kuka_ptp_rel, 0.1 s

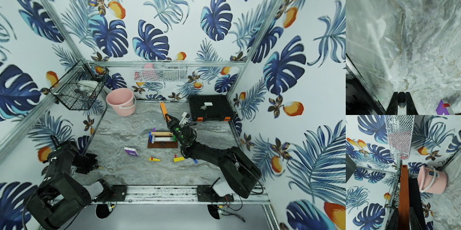R joints 39 89 40 58 6 80, 368 -28 270, 82 55 14, 20 -5 -98, 14. L joints 49 68 42 -64 7 -37, 132 403 73, 5 -8 -100, 99 -16 6, 12. Camera -56 -61 808, 63 0 -78, 0 -100 0

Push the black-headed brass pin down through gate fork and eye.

R: PTP_REL {A1 -0.25, A2 -1.13, A3 0.12, A4 -1.74, A5 -0.89, A6 -1.60}
R: GRIP(0.0)
L: PTP_REL {A1 -3.17, A2 -1.41, A3 0.27, A4 -0.47, A5 -0.75, A6 -1.32}
L: GRIP(0.0)
